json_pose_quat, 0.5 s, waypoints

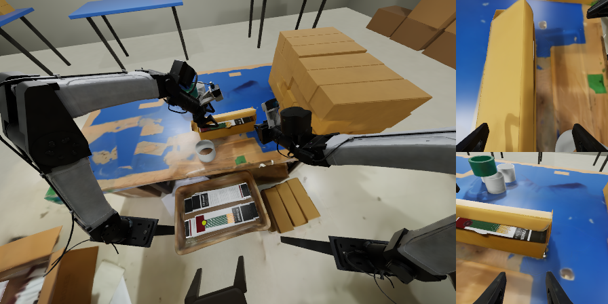R 413 -70 129, 79 45 -43, 50 -87 0, 43. L 439 129 136, 22 -61 -76, -95 -31 -2, 89. Camera 31 17 528, 52 8 -85, 8 -100 -4
{"right": {"position": [0.413, -0.070, 0.129], "rotation": [0.138, -0.816, -0.218, -0.518], "gripper": 0.043}, "left": {"position": [0.439, 0.129, 0.136], "rotation": [0.196, 0.757, -0.554, 0.286], "gripper": 0.089}}

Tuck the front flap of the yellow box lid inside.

{"right": {"position": [0.413, -0.071, 0.129], "rotation": [0.132, -0.818, -0.213, -0.518]}, "left": {"position": [0.478, 0.129, 0.094], "rotation": [0.199, 0.759, -0.552, 0.281]}}
